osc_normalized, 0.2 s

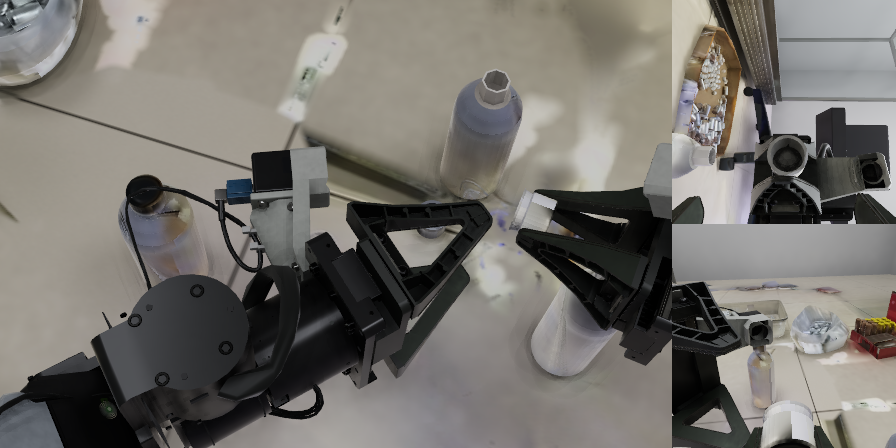R 238 -126 233, 41 91 -1, 91 -41 -2, 26. L 218 -74 233, 51 -86 -3, 2 -2 100, 82. Camera -4 -2 751, 42 1 -91, 1 -100 0

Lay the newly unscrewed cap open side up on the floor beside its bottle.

[0.000, 0.000, 0.000, 0.001, 0.003, 0.003, 1.00, 0.036, -0.061, 0.000, 0.007, -0.005, 0.001, -0.67]
